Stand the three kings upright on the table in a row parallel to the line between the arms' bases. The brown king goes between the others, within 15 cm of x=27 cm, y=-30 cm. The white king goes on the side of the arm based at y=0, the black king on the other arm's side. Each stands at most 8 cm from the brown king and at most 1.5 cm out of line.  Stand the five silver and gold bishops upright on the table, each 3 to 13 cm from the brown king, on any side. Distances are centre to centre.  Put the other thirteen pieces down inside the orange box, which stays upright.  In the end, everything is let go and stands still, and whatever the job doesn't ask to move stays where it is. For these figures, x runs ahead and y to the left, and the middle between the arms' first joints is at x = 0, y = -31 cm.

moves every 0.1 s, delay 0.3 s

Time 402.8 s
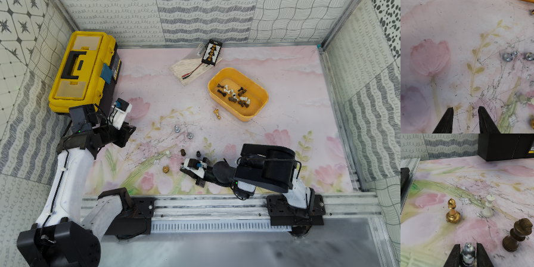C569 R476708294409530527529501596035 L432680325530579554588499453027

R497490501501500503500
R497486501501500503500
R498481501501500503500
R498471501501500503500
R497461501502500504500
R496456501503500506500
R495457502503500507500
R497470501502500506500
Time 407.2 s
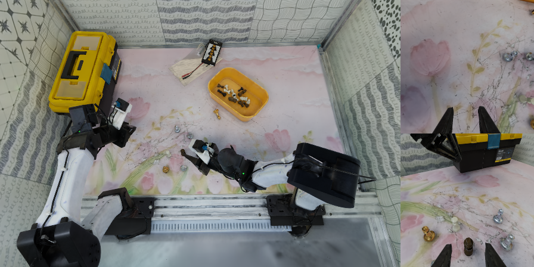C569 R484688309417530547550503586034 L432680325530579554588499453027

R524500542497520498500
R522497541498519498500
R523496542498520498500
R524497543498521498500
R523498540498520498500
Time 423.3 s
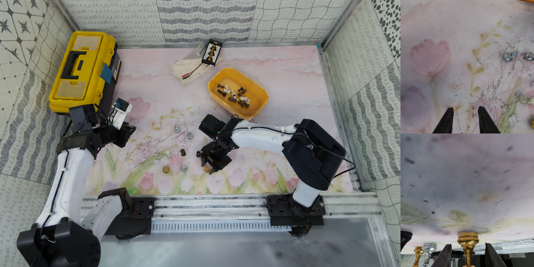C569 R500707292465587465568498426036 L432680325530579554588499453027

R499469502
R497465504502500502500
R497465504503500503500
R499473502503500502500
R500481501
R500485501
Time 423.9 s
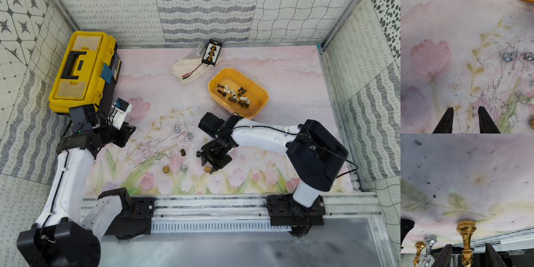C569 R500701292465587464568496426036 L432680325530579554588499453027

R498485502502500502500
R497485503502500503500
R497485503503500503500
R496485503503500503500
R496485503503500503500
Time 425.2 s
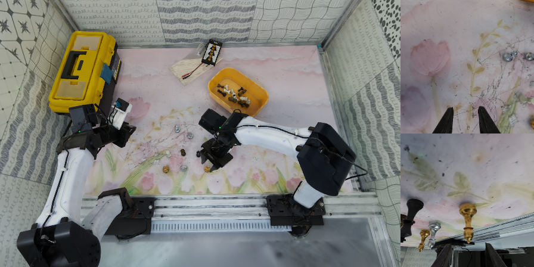C569 R500696293464587466567499426036 L432680325530579554588499453027

R501493500
R502486501
R515482507503498498500
R528482512505496496500
R536486514506495495500
R542491514506494493500
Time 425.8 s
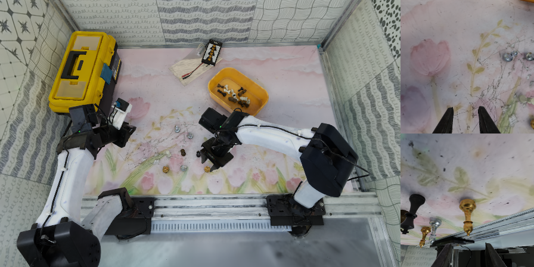C569 R500694293464587466567499426036 L432680325530579554588499453027

R544494513507492492500
R546495514508491492500
R535497509506492494500
R536497509506492494500
R539498510506491493500
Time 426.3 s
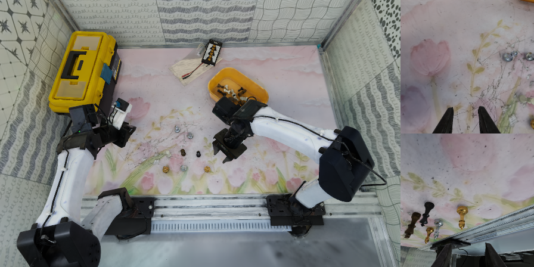C569 R515688300470592473569501428036 L432680325530579554588499453027

R545498514507492492500
R536500509505492493500
R536500508505492493500
R539500509506491493500
R546499513507492492500
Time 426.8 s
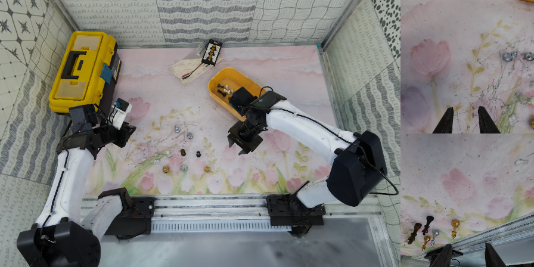C569 R528686307477595480572503431036 L432680325530579554588499453027

R537500508505492493500
R537502506504491492500
R539503507504491492500
R546501511505491491500
R537501507504492492500
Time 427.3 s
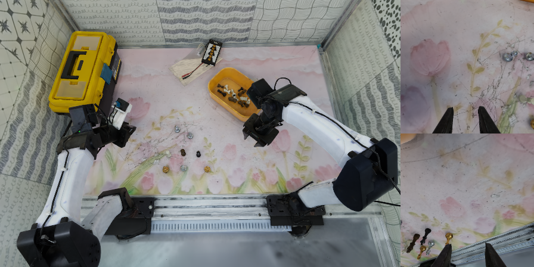C569 R540684312484598488577505436036 L432680325530579554588499453027

R536501507504491492500
R538501509505491492500
R545500513506491492500
R534501509505492493500
R531501509504491493500
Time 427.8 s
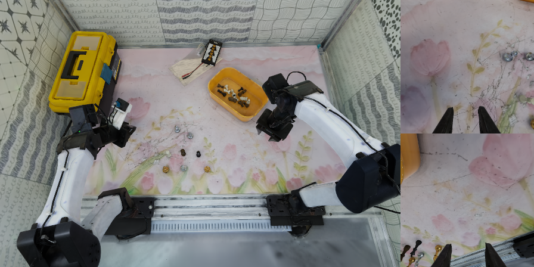C569 R554683318492600495580504440036 L432680325530579554588499453027

R529501509504491493500
R531501511505492494500
R525500510505494495500
R520500510505494496500
R517501509504494496500
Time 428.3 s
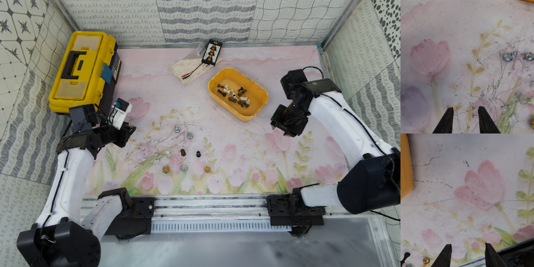C569 R567682322499600500583501444036 L432680325530579554588499453027

R516501509503495496500
R514501508503495496500
R512501508503496497500
R510501508503497497500
R510500508503497498500
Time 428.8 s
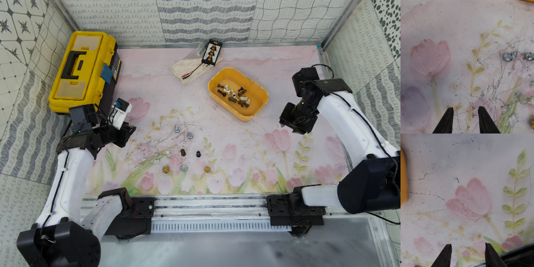C569 R574681324502600503585500447036 L432680325530579554588499453027

R510500508503497498500
R511500508504497498500
R508500508503497498500
R505500507503498498500
R503500506502498498500
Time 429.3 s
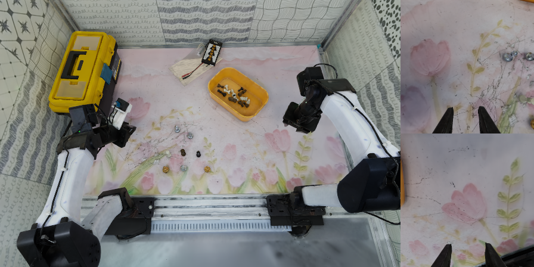C569 R577681325503600505586500449036 L432680325530579554588499453027

R503500506502498498500
R503500506502498498500
R502500506502498499500
R502500506502498499500
R502501506
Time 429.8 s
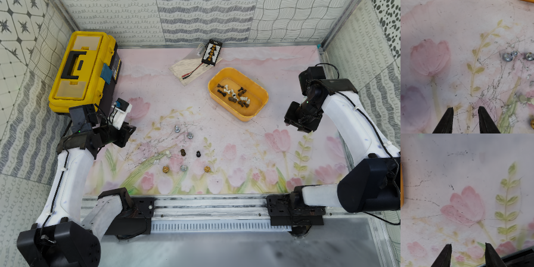C569 R577681325504600505586500450036 L432680325530579554588499453027

R502500506
R502500506
R502501506
R502501505
R502500506
R502500505
R502501505
R502501505
R502500505
R502500505
R502501505
R502501505
R502500505
R502500505
R502500505
R502501505
R502500505
R502501505
R502501504
R502501504
R502501504
R502500504
R502501504
R502501504
R502501504
R502501503
R502501503
R502501503
R502501502
R502501502
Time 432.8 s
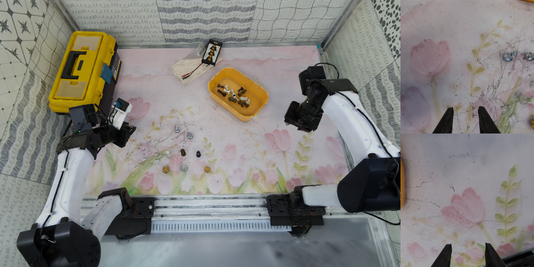C569 R577681326504600507587500451036 L432680325530579554588499453027

R502501502
R502501502
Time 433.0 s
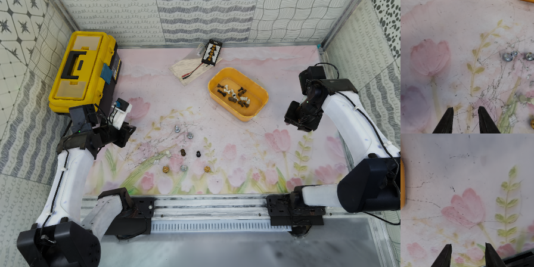C569 R577681326504600507587500451036 L432680325530579554588499453027

done
